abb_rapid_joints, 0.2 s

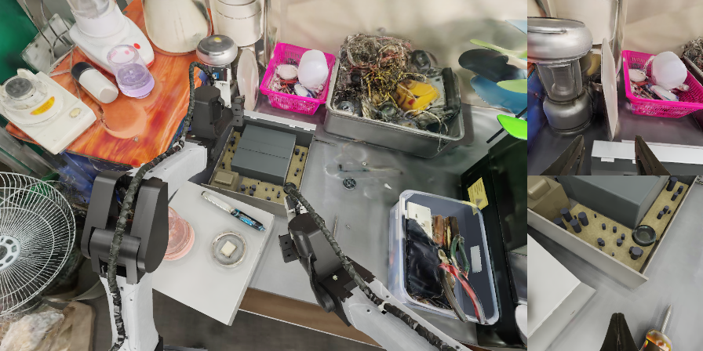R joints 35 81 35 2 9 9, 313 -43 69, 67 27 -69, 37 -93 0, 2. L joints -8 127 91 20 3 -6, 638 135 164, 94 -18 -28, -15 -98 11, 47. Camera 84 9 699, 50 4 -86, 9 -100 1
T_ROB_R: MoveAbsJ [35.2,81.2,34.7,2.0,9.5,9.2], vmax, fine, tool0;
T_ROB_R: g_MoveTo 1.7;
T_ROB_L: MoveAbsJ [-7.5,126.6,90.9,19.8,2.8,-5.9], vmax, fine, tool0;
T_ROB_L: g_MoveTo 46.6;

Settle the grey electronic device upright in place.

T_ROB_R: MoveAbsJ [35.9,84.1,34.5,7.3,12.2,10.4], vmax, fine, tool0;
T_ROB_L: MoveAbsJ [-8.3,130.3,93.2,20.3,1.7,-6.6], vmax, fine, tool0;
T_ROB_L: g_MoveTo 47.8;
